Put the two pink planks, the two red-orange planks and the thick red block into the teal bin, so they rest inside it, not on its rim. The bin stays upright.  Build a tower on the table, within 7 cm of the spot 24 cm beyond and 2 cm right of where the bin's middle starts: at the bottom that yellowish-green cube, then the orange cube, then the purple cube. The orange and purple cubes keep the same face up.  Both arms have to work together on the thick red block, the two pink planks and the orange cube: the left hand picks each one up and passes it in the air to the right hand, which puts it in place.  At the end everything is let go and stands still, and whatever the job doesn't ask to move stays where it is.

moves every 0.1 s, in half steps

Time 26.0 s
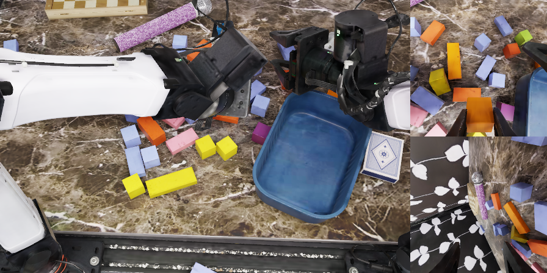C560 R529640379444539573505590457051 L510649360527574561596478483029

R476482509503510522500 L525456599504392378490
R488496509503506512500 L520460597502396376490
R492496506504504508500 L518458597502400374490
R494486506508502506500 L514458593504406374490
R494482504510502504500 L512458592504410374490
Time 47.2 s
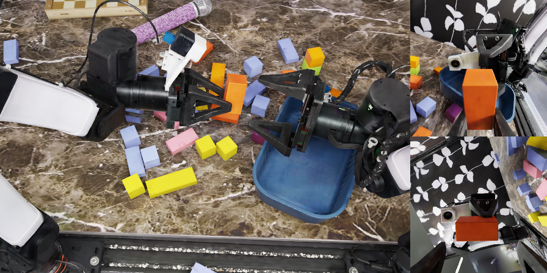C560 R517634344405499532487592463085 L508637345599512496500466406028

R453486528508502500500
R463488520508502500500
R469488513508500500500
R482488511508500502500
R491488512508502502500
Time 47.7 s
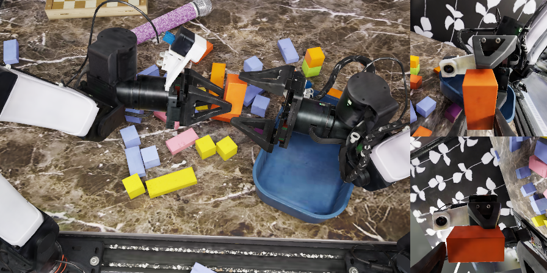C560 R511634345405500530488592463085 L508637345599512496500465406028

R497488512508502502500
R496484510508502502500
R496482510510502502500
R496482510510502502500
R496484508508500502462
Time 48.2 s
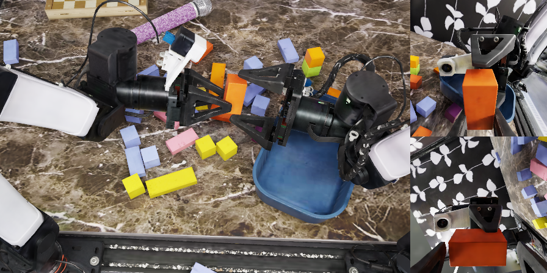C560 R511634346405499531488593465076 L508637345599512496500465406028

R498490504504500502462
R498494500502500502480
R500496500502500502488
R500496500502500502488
R500496500502500502488
R500496500
R500496500
R500496500
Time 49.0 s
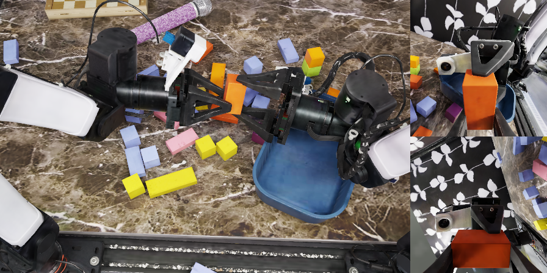C560 R511633347405499531488593466059 L508637345599512496500465406028

R500496500
R500496500
R500496500
R500496500
R500496500
R500496500
R500496500
R500496500
R500496500
R500496500
R500496498
R500496500
R500496500
R500496500
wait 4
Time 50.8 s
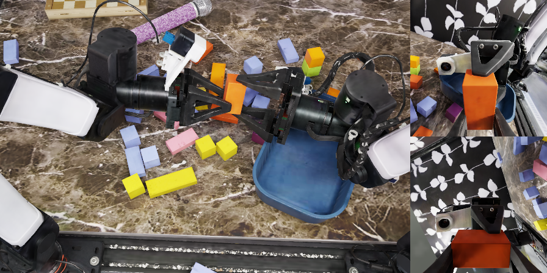C560 R511633347405499531487593466059 L508637345599512496500466406028

L500498500500500500526
L500498500502500500526
L500500500502500500518
R500510500494500496490 L500500500
R500514496492498494490 L498500496500502502500
